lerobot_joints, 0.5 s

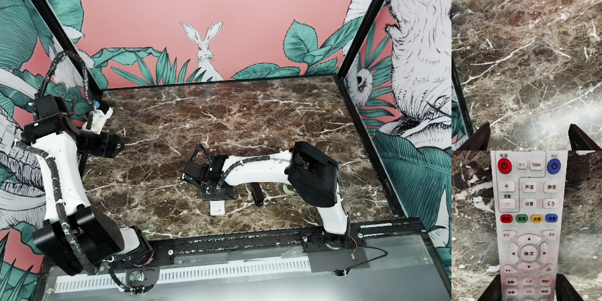R joints 68 117 82 -49 10 68, 177 57 26, 19 4 -98, -2 -100 -4, 48. L joints 25 74 77 -69 20 39, 284 365 227, 47 -17 -87, -34 -94 0, 76. Camera -155 38 853, 52 -3 -85, -8 -100 -2
{"right_j1.pos": 67.8, "right_j2.pos": 116.8, "right_j3.pos": 82.4, "right_j4.pos": -48.9, "right_j5.pos": 9.9, "right_j6.pos": 68.4, "right_grip.pos": 52, "left_j1.pos": 24.6, "left_j2.pos": 74.3, "left_j3.pos": 76.7, "left_j4.pos": -68.9, "left_j5.pos": 20.0, "left_j6.pos": 39.5, "left_grip.pos": 82}

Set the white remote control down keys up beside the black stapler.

{"right_j1.pos": 67.1, "right_j2.pos": 118.8, "right_j3.pos": 85.3, "right_j4.pos": -53.6, "right_j5.pos": 8.2, "right_j6.pos": 67.1, "right_grip.pos": 6, "left_j1.pos": 24.6, "left_j2.pos": 74.3, "left_j3.pos": 76.7, "left_j4.pos": -68.9, "left_j5.pos": 20.1, "left_j6.pos": 39.5, "left_grip.pos": 82}
